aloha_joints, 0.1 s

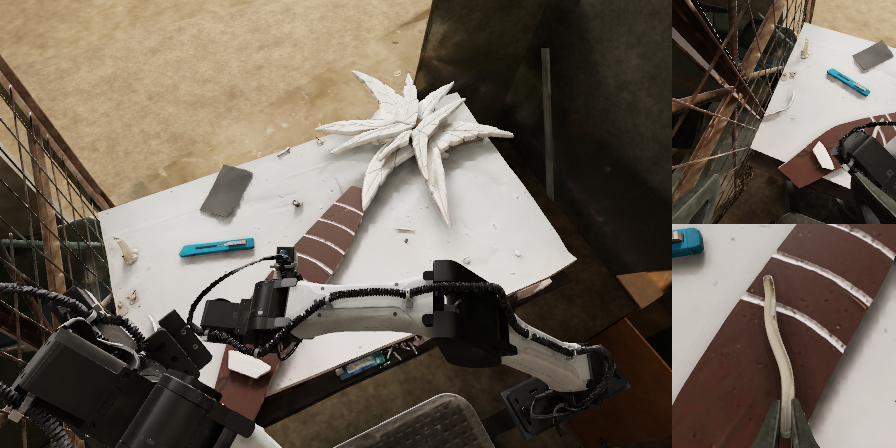R joints 61 140 120 -68 29 85, 310 160 43, 44 -21 -87, -42 -91 1, 8. L joints 41 65 87 -75 13 17, 220 358 314, 60 21 -77, 33 -94 0, 93. Camera 1 204 873, 45 -20 -87, -40 -92 0
[0.712, 1.133, 1.521, -1.303, 0.228, 0.289, 0.99, 1.059, 2.451, 2.101, -1.180, 0.509, 1.480, 0.09]

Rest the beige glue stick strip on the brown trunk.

[0.712, 1.133, 1.521, -1.303, 0.228, 0.289, 1.00, 1.074, 2.468, 2.092, -1.181, 0.551, 1.506, 0.00]
